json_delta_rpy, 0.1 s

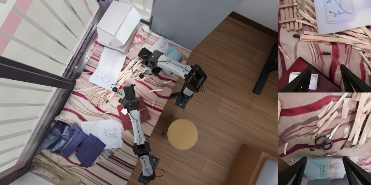R 318 -358 75, 2 -1 -100, 96 -30 2, 90. L 400 -100 69, 43 -5 -90, -8 -100 2, 70. Camera 284 -99 1127, 3 -6 -100, -89 -45 0

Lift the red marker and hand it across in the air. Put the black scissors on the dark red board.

{"right": {"position": {"x": -0.8, "y": 1.4, "z": -12.1}, "rotation": {"roll": 0.0, "pitch": -0.2, "yaw": 0.4}, "grip": 0.98}, "left": {"position": {"x": 3.7, "y": -0.8, "z": -11.5}, "rotation": {"roll": 0.2, "pitch": 0.0, "yaw": -1.3}}}
